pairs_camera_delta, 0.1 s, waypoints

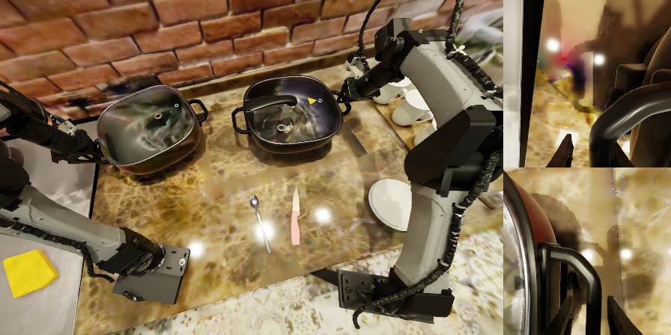R 320 -234 593, -13 5 99, 98 -14 13, 34. L -516 -34 573, 11 35 93, 84 -53 10, 33. Camera 567, -6 -44 -90

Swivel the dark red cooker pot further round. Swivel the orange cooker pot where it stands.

R: position x=+1 y=+1 z=+6 rotation rx=+0.2 ry=+0.8 rz=+1.0 grip=-1 | L: position x=+4 y=-3 z=-5 rotation rx=+0.8 ry=-0.6 rz=+0.6 grip=+1
